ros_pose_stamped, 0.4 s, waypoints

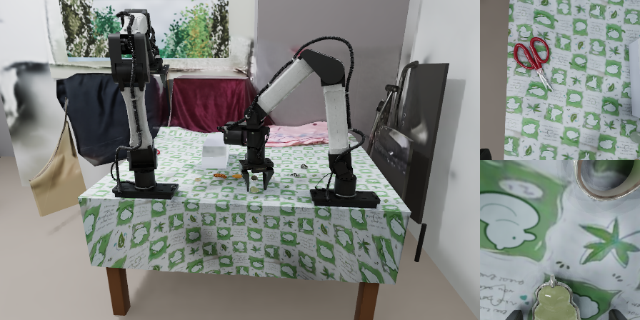R 59 -41 12, -1 -3 -100, 29 -96 2, 55. L 273 360 319, 49 2 -87, 1 -100 -1, 94. Camera -919 -71 440, 94 8 -32, 9 -100 0
right_pose: {position: {x: 0.0591, y: -0.0412, z: 0.0124}, orientation: {x: 0.989, y: 0.145, z: -0.008, w: 0.014}}
right_gripper: {position: 0.0547}
left_pose: {position: {x: 0.2725, y: 0.3603, z: 0.3194}, orientation: {x: -0.967, y: -0.006, z: -0.253, w: 0.006}}
left_gripper: {position: 0.0940}

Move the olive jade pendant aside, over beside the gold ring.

right_pose: {position: {x: 0.0597, y: -0.0360, z: 0.0122}, orientation: {x: 0.988, y: 0.154, z: -0.003, w: 0.005}}
right_gripper: {position: 0.0542}
